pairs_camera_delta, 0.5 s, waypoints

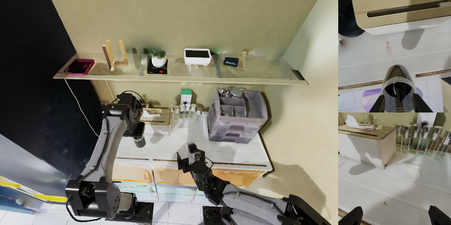R 87 197 742, -28 -48 83, 96 -23 19, 88. L -151 101 705, 8 41 91, 98 12 -14, 38. Camera 774, 1 -66 -75

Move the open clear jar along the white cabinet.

R: rotation rx=-0.1 ry=+0.0 rz=-0.1 grip=-1 | L: position x=+23 y=+29 z=+48 rotation rx=-1.4 ry=-1.0 rz=+1.6 grip=+40
